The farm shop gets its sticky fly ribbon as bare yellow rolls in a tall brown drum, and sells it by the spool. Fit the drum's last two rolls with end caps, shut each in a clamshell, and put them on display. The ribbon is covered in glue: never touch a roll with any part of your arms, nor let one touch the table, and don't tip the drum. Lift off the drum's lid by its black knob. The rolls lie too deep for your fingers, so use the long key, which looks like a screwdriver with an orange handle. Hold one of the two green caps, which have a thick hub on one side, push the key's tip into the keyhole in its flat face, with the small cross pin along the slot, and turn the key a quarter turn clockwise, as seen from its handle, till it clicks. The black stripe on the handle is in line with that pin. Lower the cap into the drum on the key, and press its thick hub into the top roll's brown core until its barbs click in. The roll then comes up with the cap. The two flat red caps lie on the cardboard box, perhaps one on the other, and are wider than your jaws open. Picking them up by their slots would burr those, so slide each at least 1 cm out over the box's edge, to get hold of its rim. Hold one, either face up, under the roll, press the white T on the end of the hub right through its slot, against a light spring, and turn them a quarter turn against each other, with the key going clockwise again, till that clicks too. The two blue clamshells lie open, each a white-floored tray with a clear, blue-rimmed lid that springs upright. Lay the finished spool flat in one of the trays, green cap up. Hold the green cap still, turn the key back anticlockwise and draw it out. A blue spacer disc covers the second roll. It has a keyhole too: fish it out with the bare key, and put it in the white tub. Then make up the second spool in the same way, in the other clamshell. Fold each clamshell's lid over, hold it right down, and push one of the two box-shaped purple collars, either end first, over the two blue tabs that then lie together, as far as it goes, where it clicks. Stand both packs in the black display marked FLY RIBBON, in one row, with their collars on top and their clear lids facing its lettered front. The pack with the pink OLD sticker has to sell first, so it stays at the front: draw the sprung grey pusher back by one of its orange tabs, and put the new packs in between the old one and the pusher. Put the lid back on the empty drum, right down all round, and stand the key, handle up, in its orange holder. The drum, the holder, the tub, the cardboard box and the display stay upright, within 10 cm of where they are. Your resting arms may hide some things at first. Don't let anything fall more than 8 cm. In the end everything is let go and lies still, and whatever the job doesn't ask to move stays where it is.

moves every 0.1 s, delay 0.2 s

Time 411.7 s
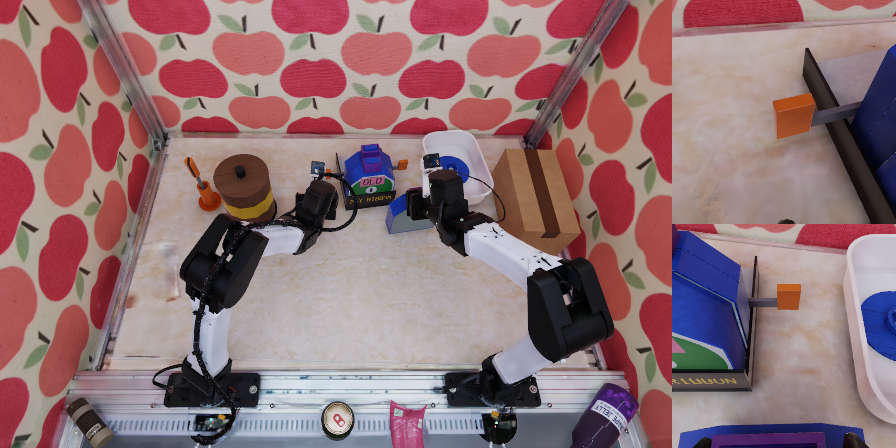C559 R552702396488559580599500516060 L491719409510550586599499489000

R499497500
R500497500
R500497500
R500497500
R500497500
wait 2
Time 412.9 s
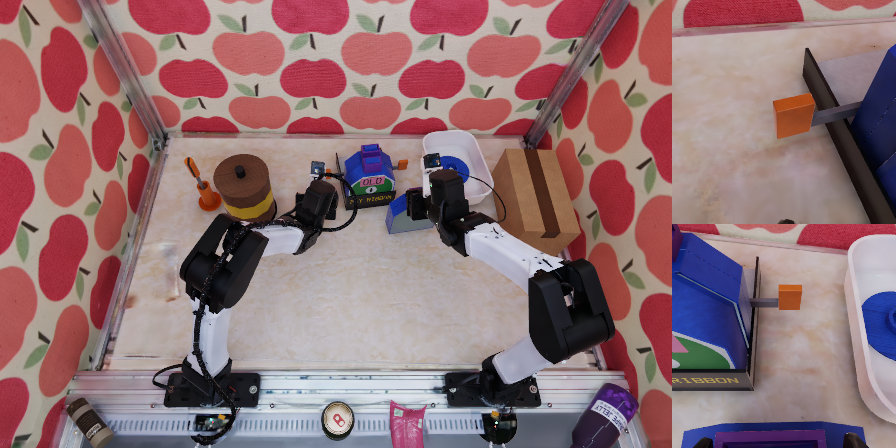C559 R552702396487559580599500516053 L491719409510550586599499489000

R501501500500501500460
R501501500500501500460
hold
hold
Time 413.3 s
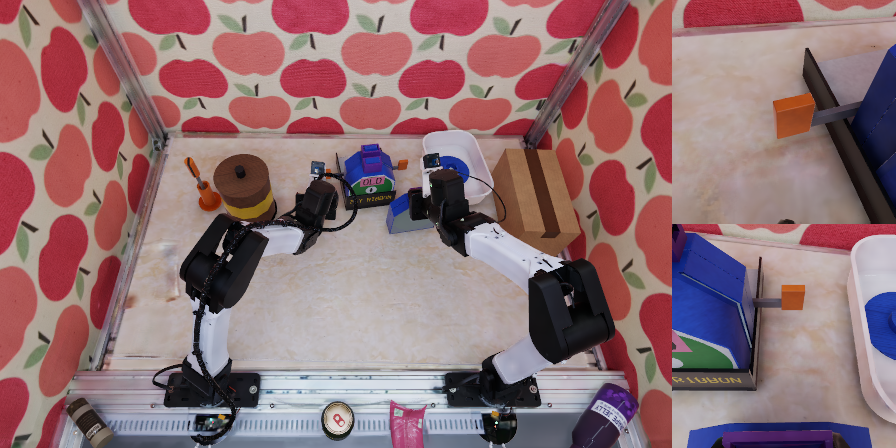C559 R552702396486559580599501516045 L491719409510550586599499489000

R501501500
R502502499499501499490
R502499497498501499490 L502503504
R503497495497501499490 L504505509
R504485491496501498490 L509512520499501501500
R504473488496501498490 L514518531
R503459490497500498490 L513515536
R501446495 L507511534
R498444500504500501490 L503504527
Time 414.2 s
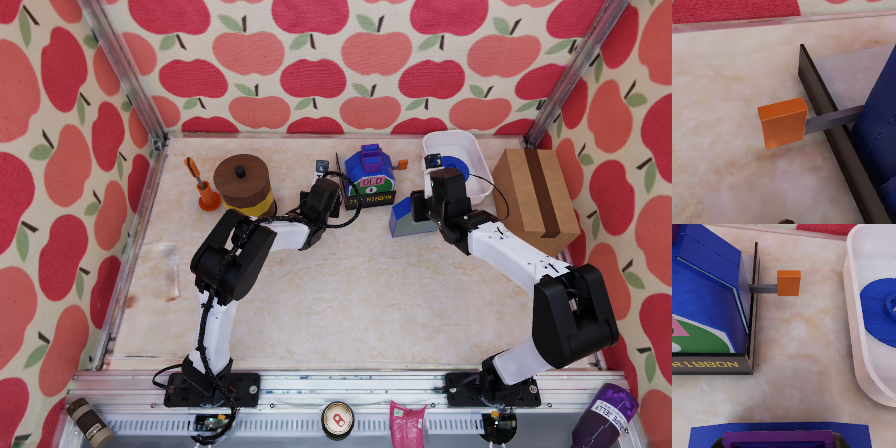C559 R553700393488564576599500516045 L494724414509551586599500489000

R497441504505499502490 L501499525
R497443506505498502490 L501498524
R496446507505498502490 L501499522
R501448515506497503490 L499501524
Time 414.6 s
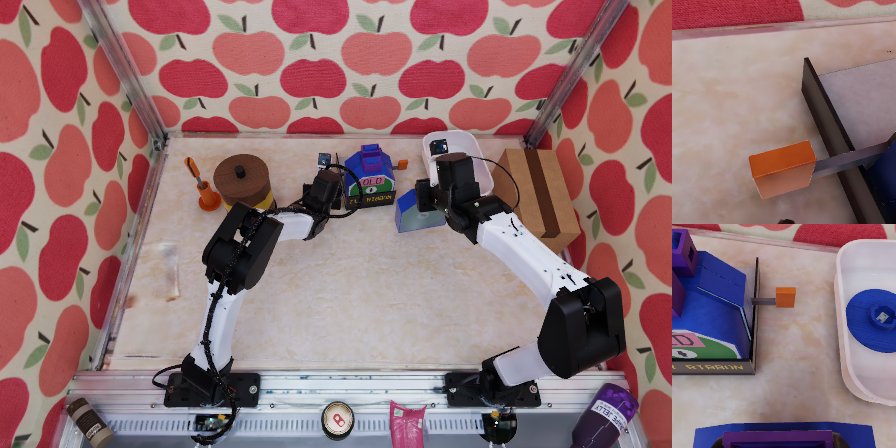C559 R553688392489565575599499516045 L494726422509550586599501489000

R506454523505497504490 L498501525
R508464524505497503490 L497499525
R513476531504497503490 L493496527
R515487534503496503490 L492493528
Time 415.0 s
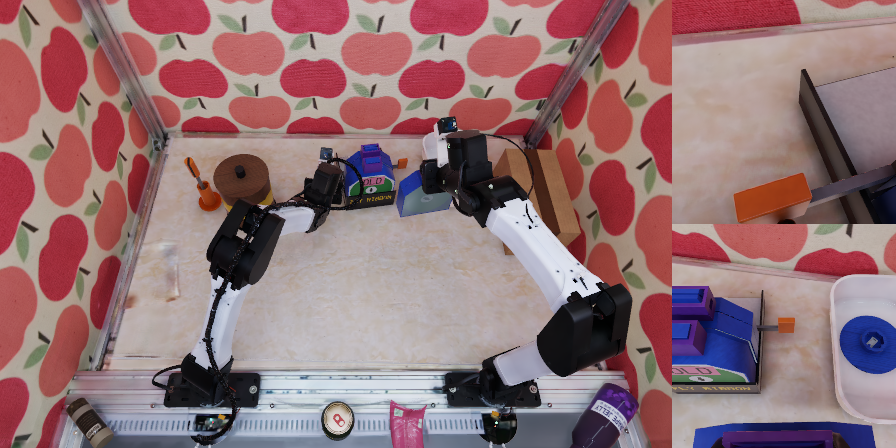C559 R555674396487562577599502516045 L495727426510552585599501487000

R518488539504496504490 L491493530
R513487545506497504490 L491493530503499498500
R506484549508497503490 L492493529503499498500
R498481547508497503490 L492492527503499498500
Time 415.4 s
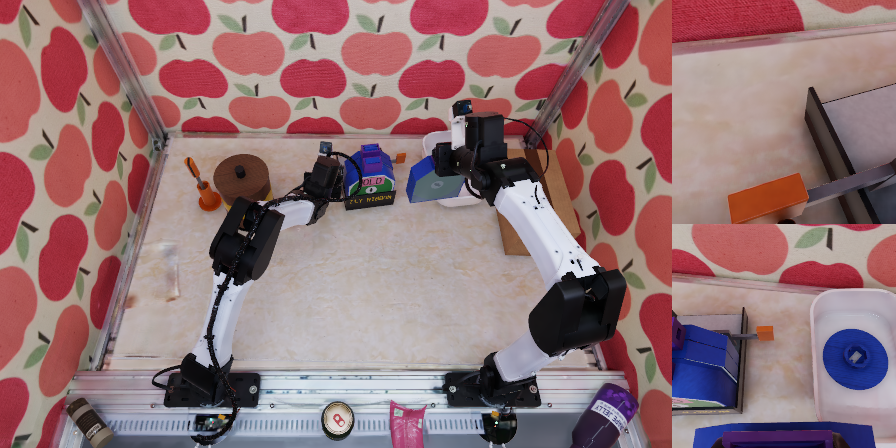C559 R562673404487563576599504514045 L495728431510553584599501487000

R493482549509497502490 L492492523504498498500
R492482550509497502490 L493491520504498498500
R492484548509498501490 L493491519505498498500
R492486549508498501490 L493491518505498498500
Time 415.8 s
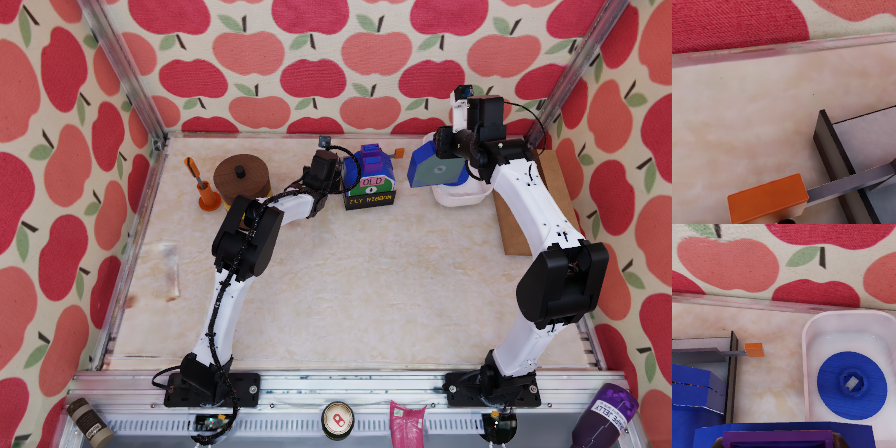C559 R563673417486562577599505513045 L494728435510554584599501487000

R493487550507498501490 L493490516505498498500
R493486548508499501490 L493490515505498497500
R491486547509499501490 L493490515505498497500
R488487545509500501490 L493490515505498497500
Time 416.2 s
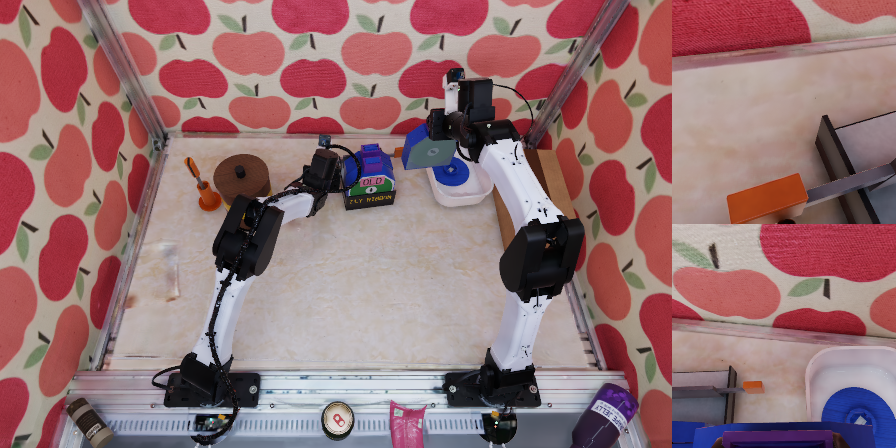C559 R561674432486560579599506514045 L494728436510554584599501487000

R489486537508500501490 L493490515505498497500
R478490523508500502490 L494490514505498498500
R467494509508500502490 L495490511504498498500
R455498502507499502490 L495491508504498499500
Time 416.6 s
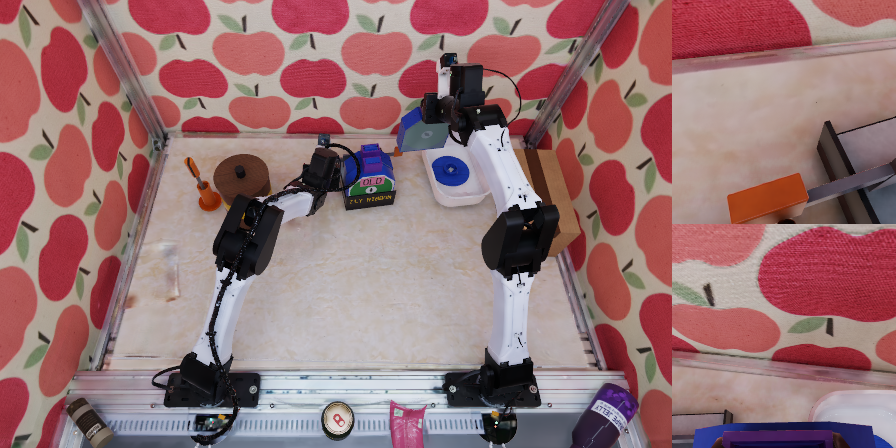C559 R560674444486557581599505513045 L494728437511553584599500487000

R448502501507499502490 L496491506503498499500
R462493503508499503490 L496491505503498499500
R468491506509501504490 L496491504503498499500
R469493507509501505490 L497492503503499500500
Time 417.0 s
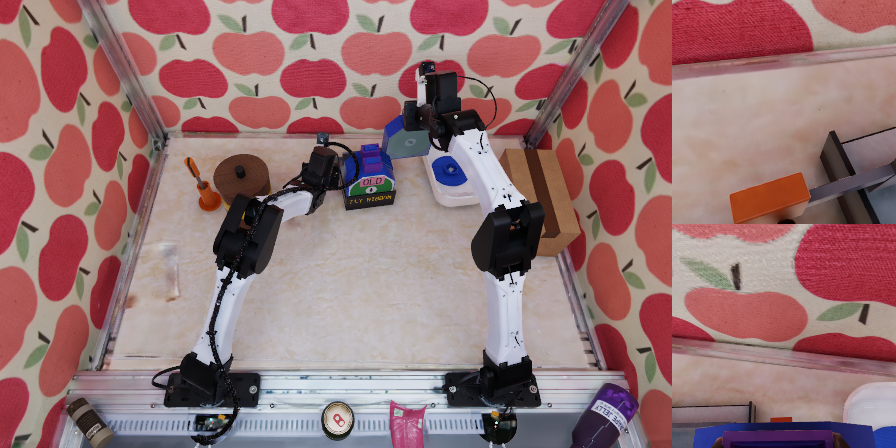C559 R547680442485559579599505515045 L493728439511552584599500487000

R476496508508502505490 L498493503
R474499506505501508490 L499494501
R471500506504500510490 L500495501
R472501506503499511490 L500496500
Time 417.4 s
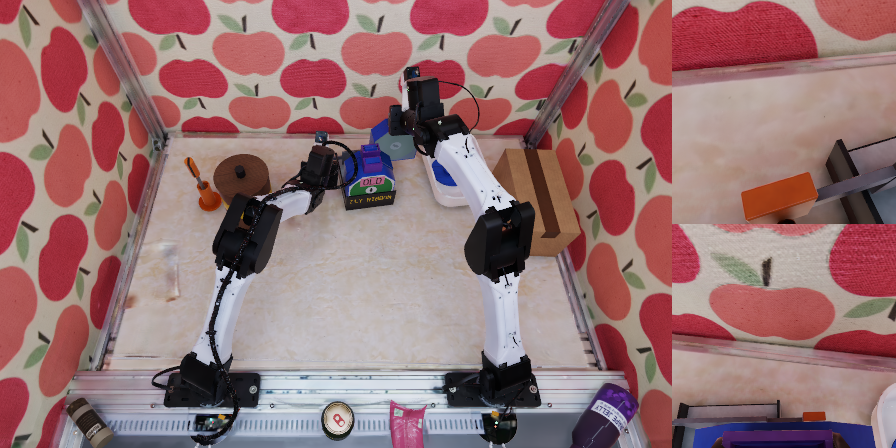C559 R539681440485559579599507514045 L492727440511551585599499488000

R474501507503499511490 L501496500
R475500507503498511490 L501497500
R477498507503498511490 L501497500
R477497506503497510490 L501498499
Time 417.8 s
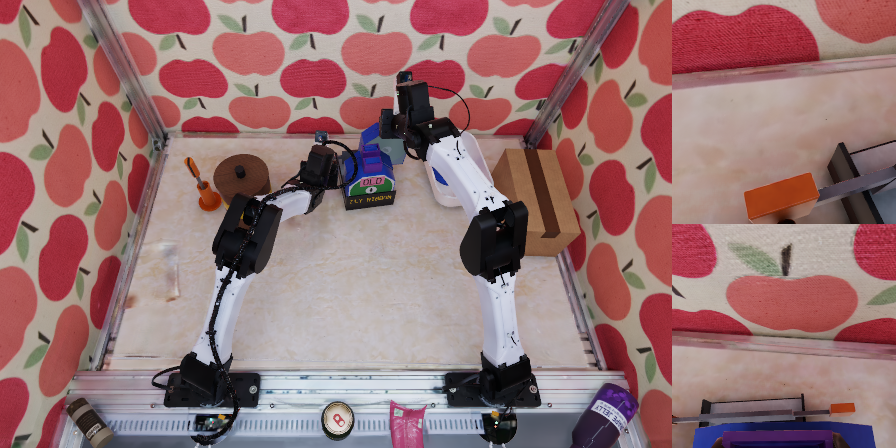C559 R534684439482560578598513512045 L492726440510551586599500488000

R477496506503497510490 L501498499
R477496506503497510490 L501498499
R478494506503497509490 L501498499
R479493506504497508490 L501498499
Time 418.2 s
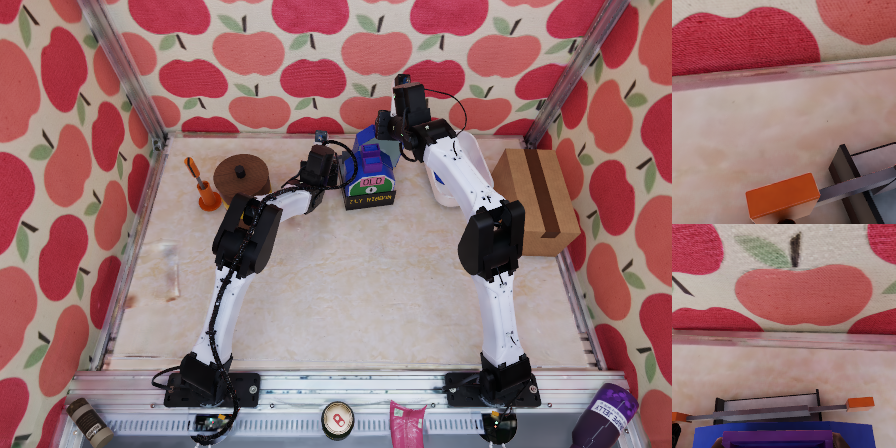C559 R532686439480561577598519511045 L492726440510550586599500488000

R479492506504496507490 L501498499
R480490506505496507490 L501499499
R481490506505496506490 L501499499
R482489506505496506490 L501499499
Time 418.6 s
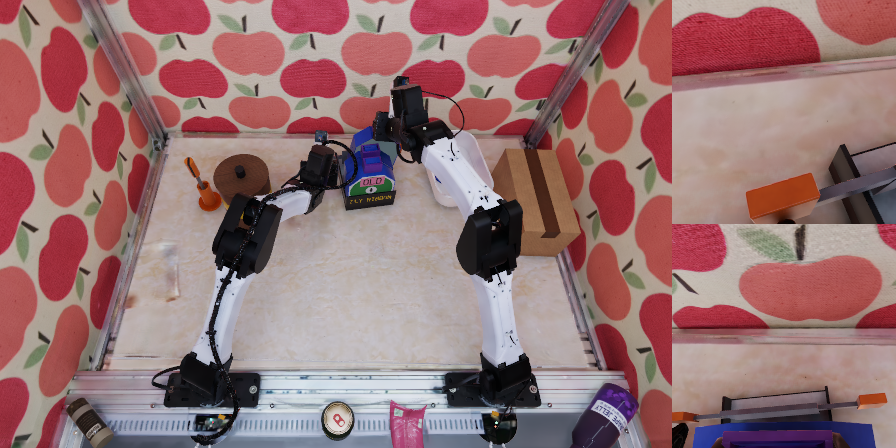C559 R531687439478561576597522510045 L492726440510550586599500488000

R483489506505496505490 L501499499
R483489506505496505490 L501499499
R483488506505496505490
R485488506505497504490
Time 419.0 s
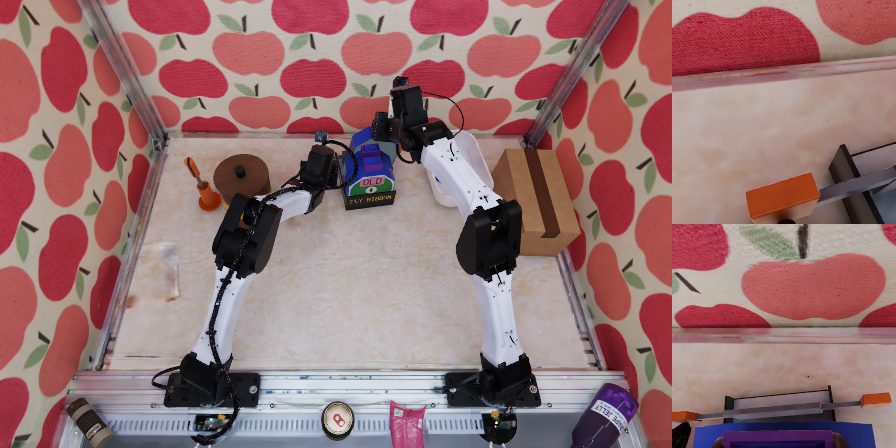C559 R530688439477561576597523511045 L492726440510550586599500488000

R491487506506499503490
R498487506505500502490
R503490505504501501490
R504493503
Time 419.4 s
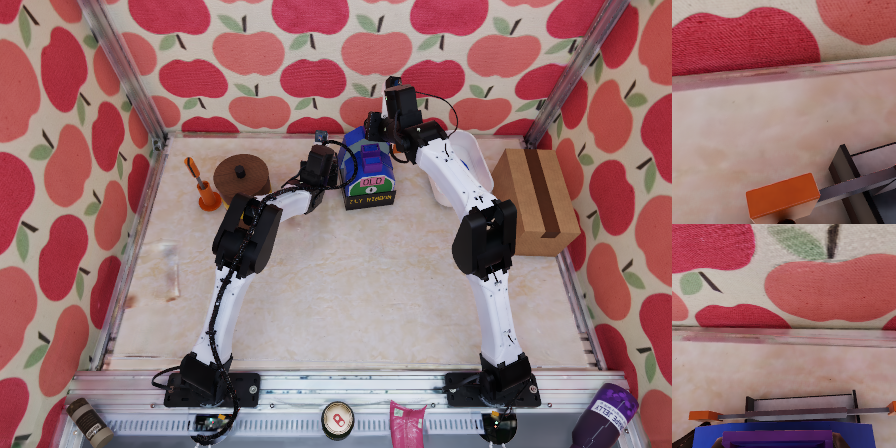C559 R525687440472559576596526515045 L492726440510550586599500488000

R504496502
R503497501
R503498500
R502498500
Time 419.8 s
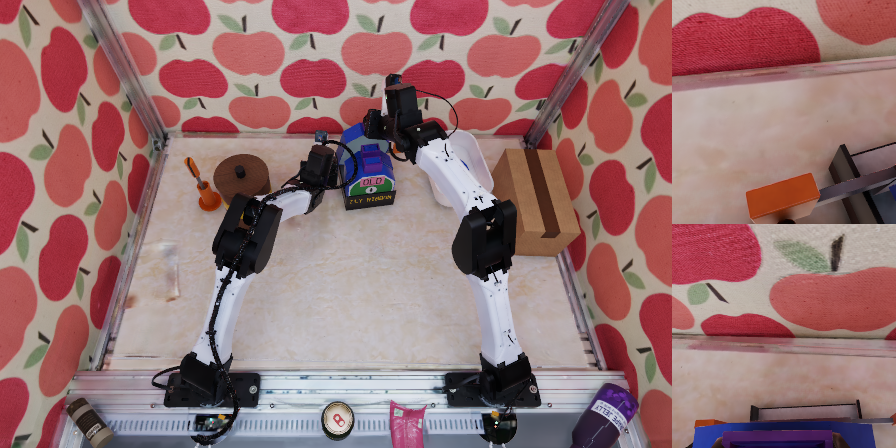C559 R524686440472557577595526515045 L492726440510550586599500488000

R502498500
R502498500
R502498500
R502498500
R502499499
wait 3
R501500500
R501501501501500501490
R500504501
R500509502
R500516501
R499521499
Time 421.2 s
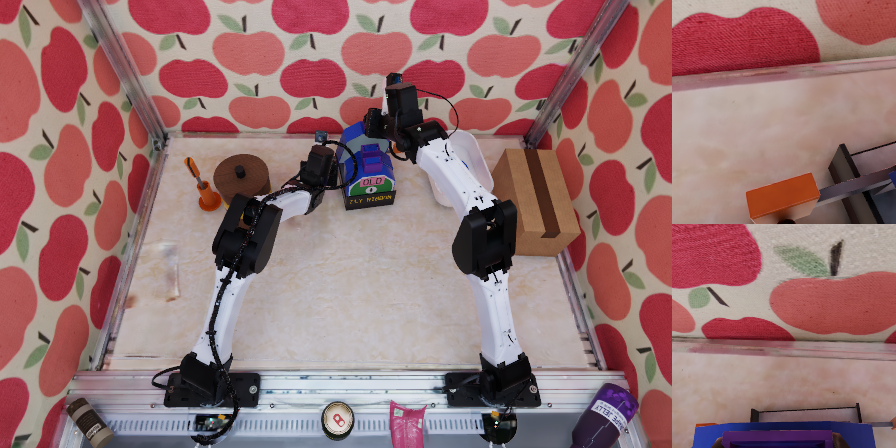C559 R525685441472556578595526515045 L492726440510550586599500488000

R500517499
R502510498501499500490
R506498500
R511493501503499501490
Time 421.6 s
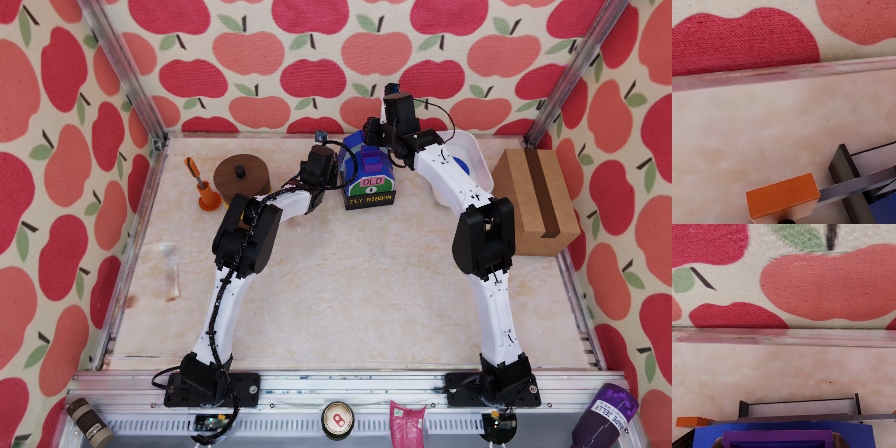C559 R525693441472558576595526515045 L492726440510550586599500488000

R517493500
R520493499
R516494498501500499490
R510496497502501498490
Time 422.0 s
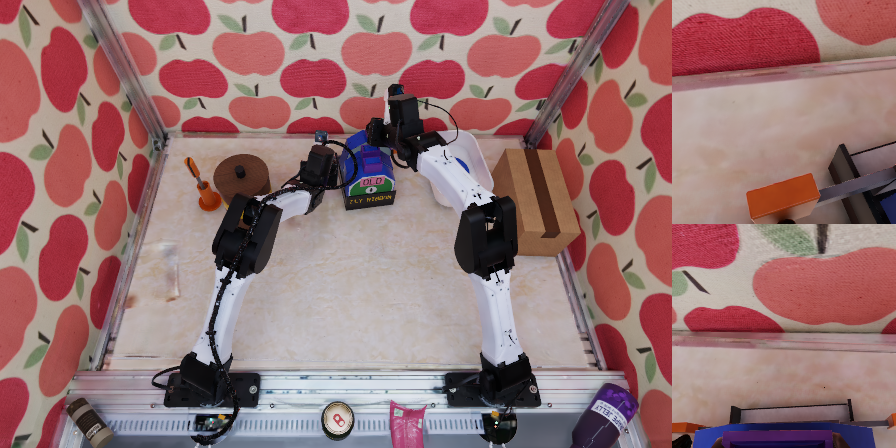C559 R528694442472557577595527515045 L492726440510550586599500488000

R505501495502501496490
R504505494502501495490
R502510493501501493490
R501514492500502491490
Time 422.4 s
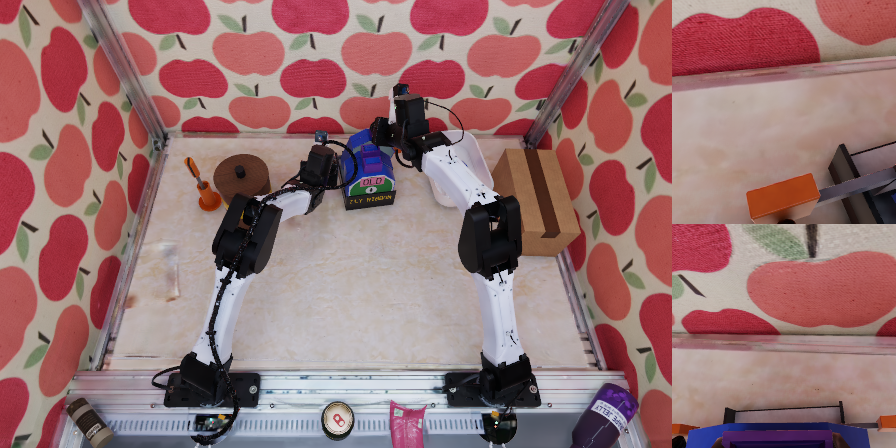C559 R530694443471556578595527516045 L492726440510550586599500488000

R498516491499502488490
R497517490498503485490
R495518489498503484490
R494518490498503483490
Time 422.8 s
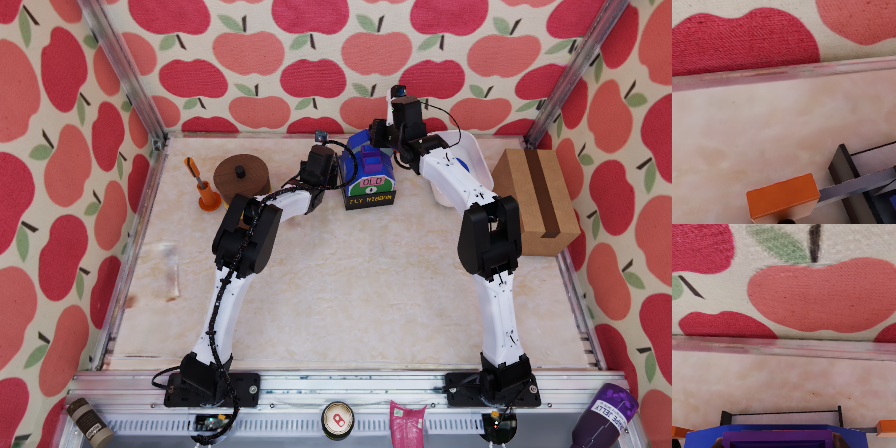C559 R528694442473554580596523517045 L492726440510550586599500488000

R493518491497502485490
R494517493497503487490
R496517495497503489490
R496519497497503491490
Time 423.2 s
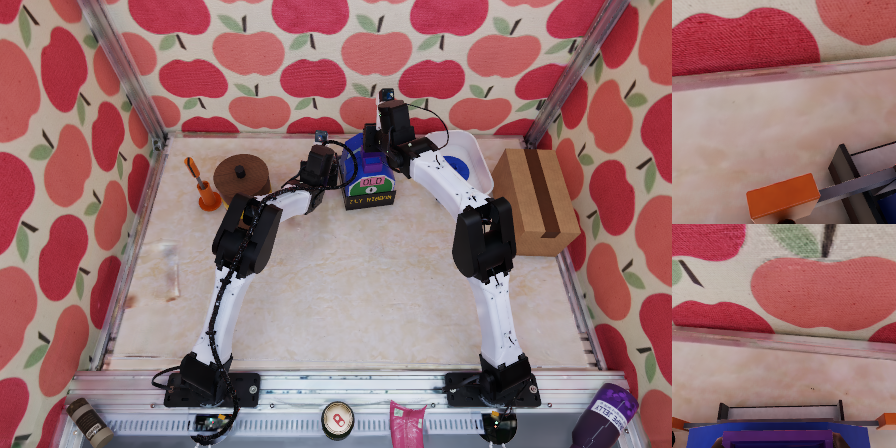C559 R525694440479555581598513517045 L492726440510550586599500488000

R495522497496502492490
R494523497496501493490
R493522496496501494490
R492521495496500495490
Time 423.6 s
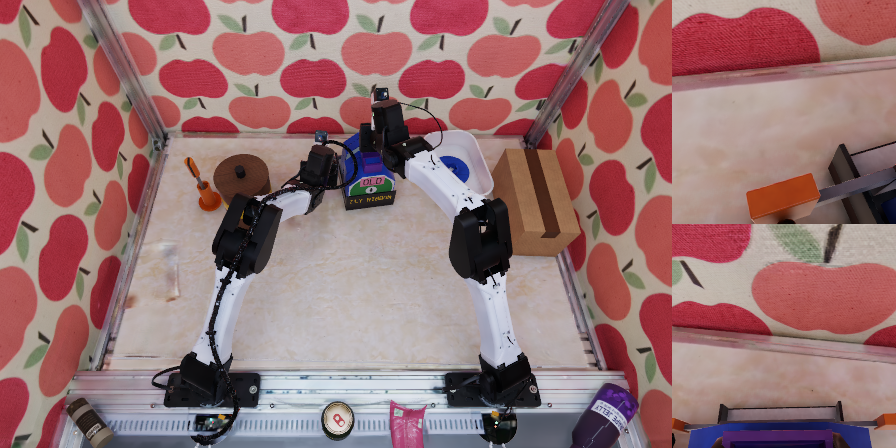C559 R523694440482555582598508516045 L492726440510550586599500488000

R494520496496500495490
R496520496496500496490
R497519497496501496490
R497519497496501496490
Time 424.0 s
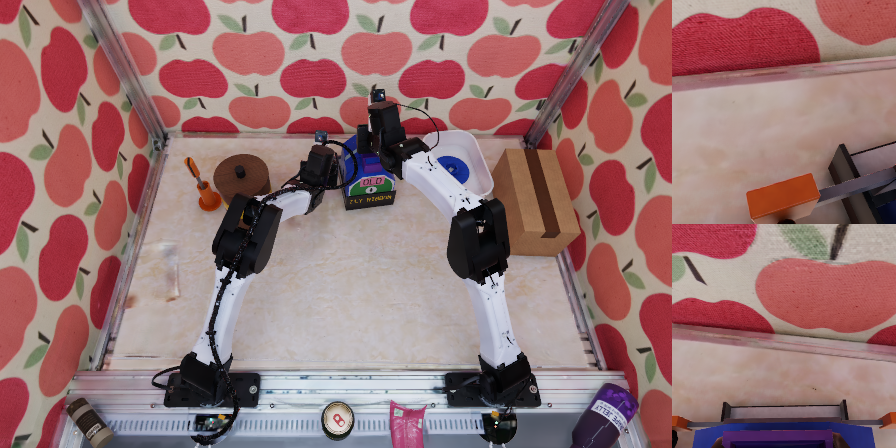C559 R522694439483555582598508516045 L492726440510550586599500488000

R497519497496501496490
R497519497496501496490
R498519497496501496490
R499514497497500497490
R500512497497500497490
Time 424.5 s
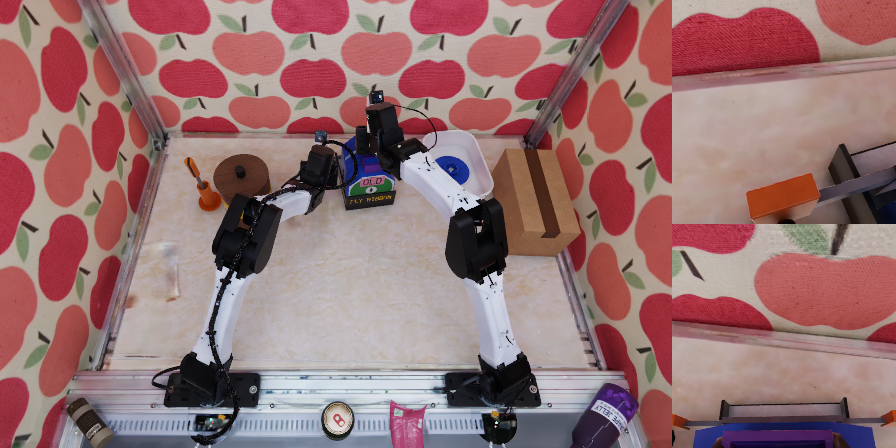C559 R521696439484556581599506515045 L492726440510550586599500488000

R500512497497499498490
R500512497497499498490
R500512497497499498490
R500511497497499498490
R500511497497499498490
R501511497497500498490
R500511498497500498490
R501511498497500499490
R501511498497500499490
R500510498497500499490
R500510498497500499490
R501510498497500499490
R501510497497500499490
R501510497497500499490
R501510497497500499490
R501509497497500499490
R501504499499500499522
R501499501500500500522
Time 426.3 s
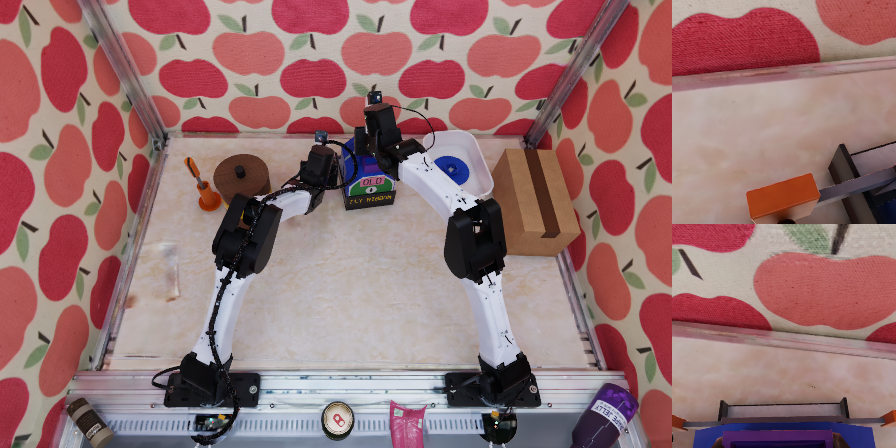C559 R521696439485556582599505515045 L492726440510550586599500488000

R502500500500500500520
R499494501
R500482497502500503500
R501478493502500503500
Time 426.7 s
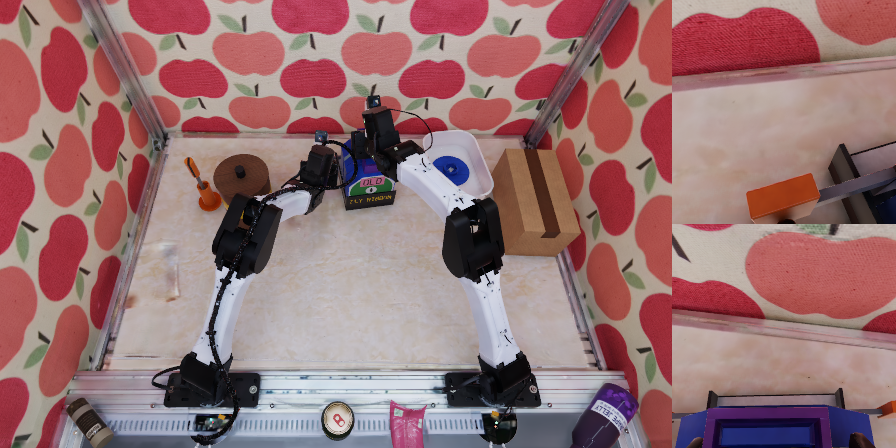C559 R522700439487559580599502514065 L492726440510550586599500488000

R502466483502500503500 L500499500
R504454474502499503500 L500499501
R514441465502498503500 L500498499500499499500
R524430462504498504500 L501498498
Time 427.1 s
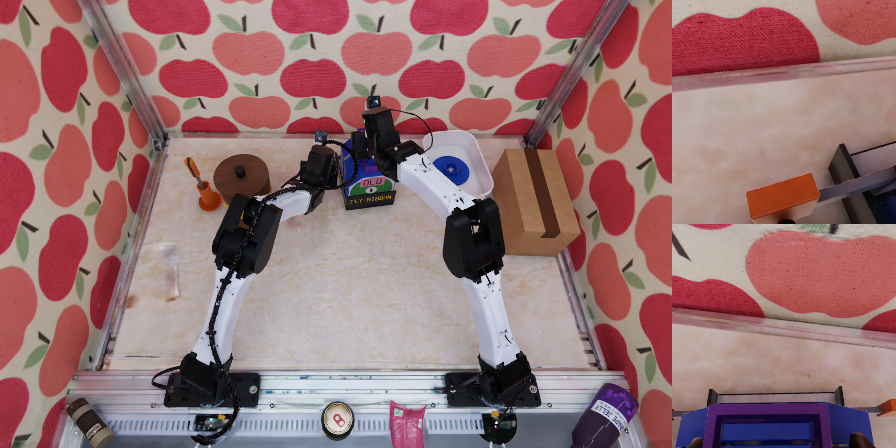C559 R522700438487560579599502515065 L492726440510550586599500488000

R540423465507498506500 L501498493
R551418469511499507500 L502497488501499499500
R559420477512500507500 L503497481
R562424483513503507500 L503497477503498498500
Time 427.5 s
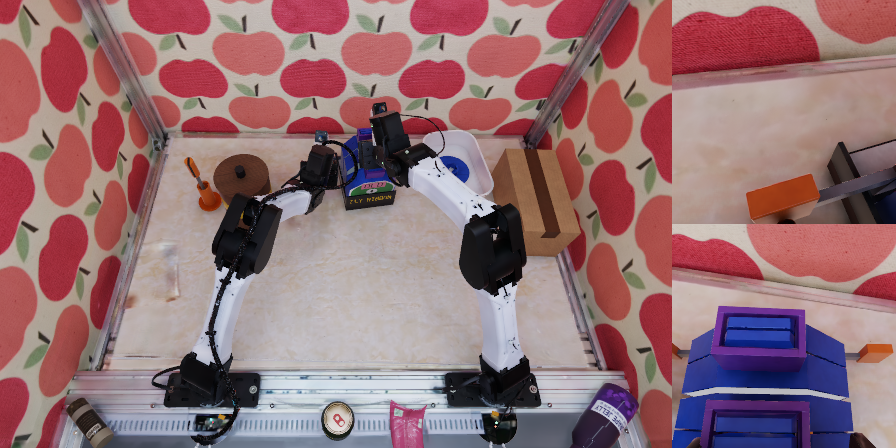C559 R527695425486566574598500518066 L492726439510551586599500488000

R549432490513503506500 L499494463
R532443491512501506500 L494494450500499499500
R514452495512500506500 L492495441497500500540
R505457496511499506500 L495493440496502501540
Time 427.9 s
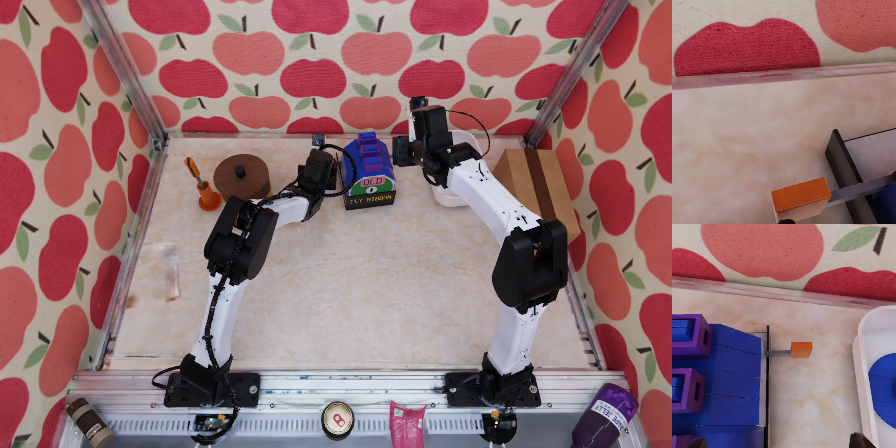C559 R545685419489565575599501514066 L490721432508547588600499491000

R503455498512499506500 L498501451495503501538
R503452499513500506500 L499512461494503502513
R502452499513500506500 L501523475493502502507
R503452499513500506500 L502531482491502503500
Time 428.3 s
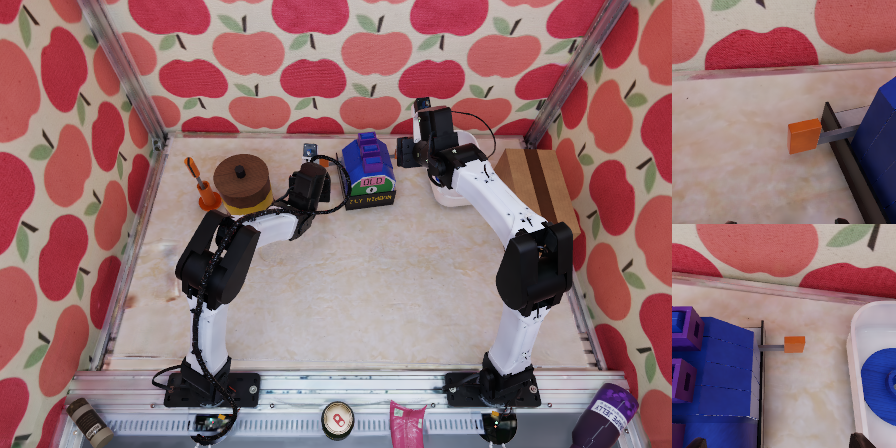C559 R547686418489566574599501514066 L487710417509544589600498491048

R502454500512500506500 L504532487491502503500
R502461502511500506500 L504531487491503503500
R502474504508500504500 L504531487492503503500
R501488504504501502500 L504531487492503503500
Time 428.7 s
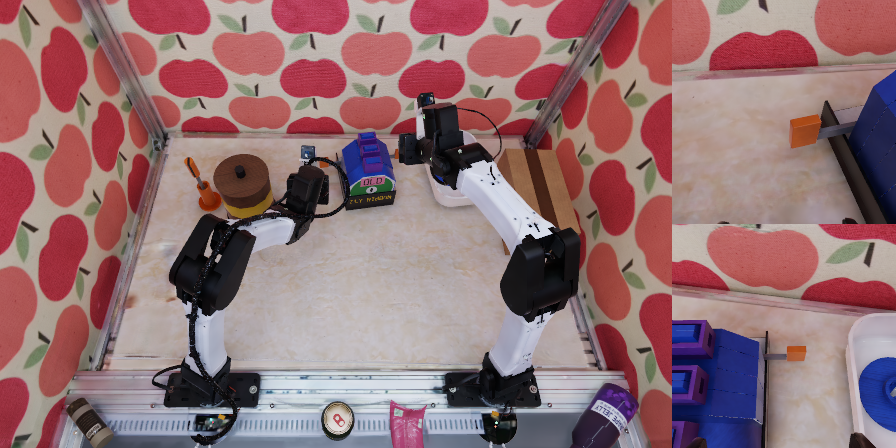C559 R547678417486561578599503515066 L486709415509543590600498491051

R500499503 L504529489492503503500
R499501502 L504522493494502502500
R500502502 L503518495495502501500
R499502501 L501517497496501501500
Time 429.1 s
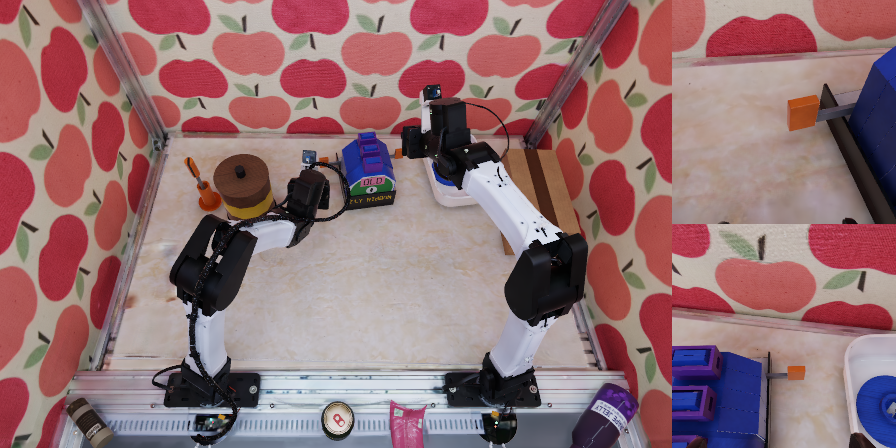C559 R547673418485556581599504515066 L486712413509546588600499490051

R499501501 L501515498496501501500
R499502501 L500511498497500501500
R499501501 L500504499
R499501501
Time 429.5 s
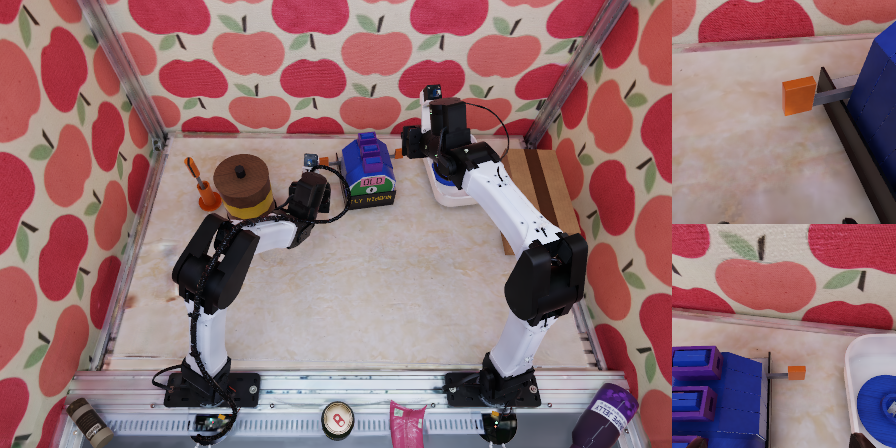C559 R547673418485556581599505515066 L487716412510549586599499489051

R499501501 L500497501
R499501501 L500497501
R500502501 L500497501
R500503501 L500497501
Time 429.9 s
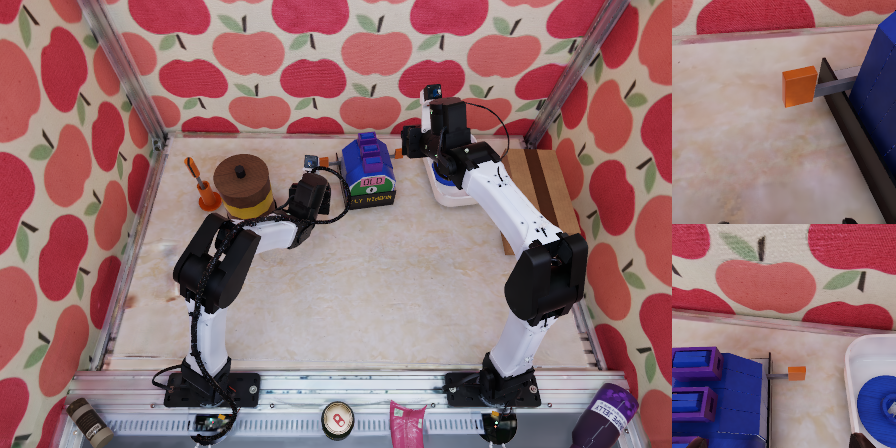C559 R547673418485556581599505515066 L487717411509551586599500489051

R501504501 L500498501
R500504500 L500498501
R500503500 L500498501
L500498501
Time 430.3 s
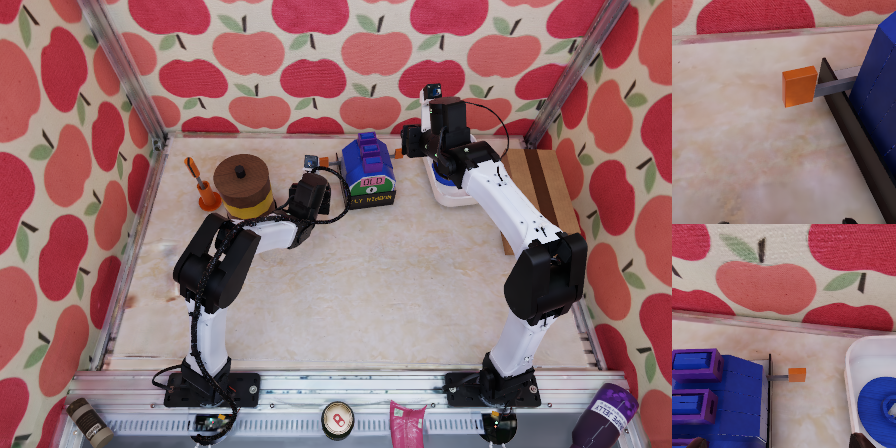C559 R547673418485556581599505515066 L487717411509551586599499489051

L500498501
L500498501
L500498501
L500498501
